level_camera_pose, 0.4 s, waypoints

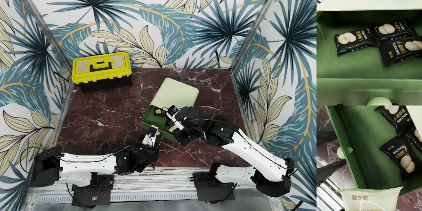R 90 687 275, -37 86 34, 74 4 67, 36. L -9 780 295, 37 37 85, 91 3 -41, 44. Camera 962, 1 86 51, 100 -1 0
R522672319463586534574504567036 L498695324537537585591503459044

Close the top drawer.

R526665314441575529544500590034 L508693340541535584590500457044
